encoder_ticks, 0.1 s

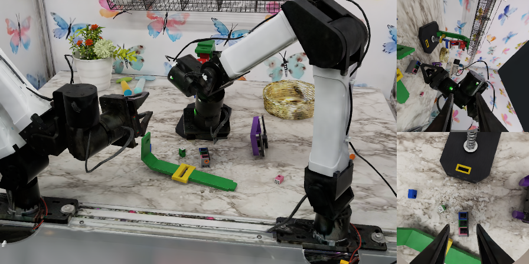R joints 56 96 56 -28 20 41, 242 -33 64, 48 13 -87, 22 -97 -2, 46. L joints -102 60 10 49 -78 -100, 125 76 201, 91 -40 0, 7 15 99, 35. Camera -722 -154 617, 87 12 -48, 14 -99 0
2681,3138,2683,1734,2274,2511,46,885,2735,2160,2611,1161,907,35

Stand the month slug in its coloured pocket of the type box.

2675,3192,2778,1629,2255,2632,46,885,2735,2160,2611,1161,907,36
